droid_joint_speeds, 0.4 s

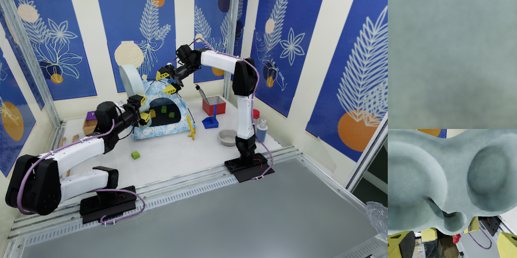R joints 27 99 102 -53 -60 40, 299 9 330, -10 92 -39, 10 -38 -92, 65. L joints -35 34 17 25 19 -91, 205 95 287, 58 -80 12, -8 9 99, 62. Camera -586 180 670, 78 -30 -55, -35 -94 0

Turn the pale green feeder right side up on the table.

[0.00, 0.01, 0.01, 0.00, 0.00, 0.00, 0.30, -0.33, 0.61, -0.04, 0.82, -0.33, -0.12, 0.77]
